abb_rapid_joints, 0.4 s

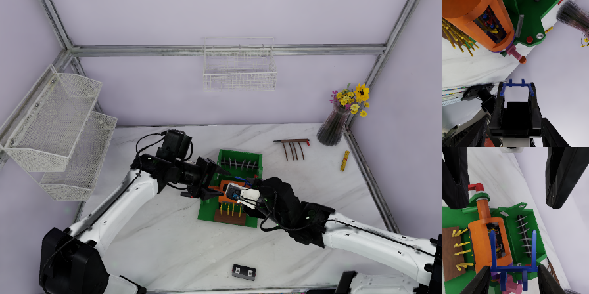R joints 52 72 48 -7 19 -39, 280 -31 203, 75 43 -50, 65 -37 66, 48. L joints -25 84 72 -41 45 -85, 277 42 241, 8 -83 -56, 66 -37 66, 59. Camera -116 60 878, 64 -2 -77, -2 -100 0
T_ROB_R: MoveAbsJ [52.3,71.9,47.8,-6.9,19.4,-38.6], vmax, fine, tool0;
T_ROB_R: g_MoveTo 47.8;
T_ROB_L: MoveAbsJ [-24.9,84.1,72.3,-40.7,44.8,-84.9], vmax, fine, tool0;
T_ROB_L: g_MoveTo 58.8;

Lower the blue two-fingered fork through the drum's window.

T_ROB_R: g_MoveTo 5.3;
T_ROB_L: MoveAbsJ [-25.1,85.1,72.8,-39.1,43.4,-85.4], vmax, fine, tool0;
T_ROB_L: g_MoveTo 59.0;
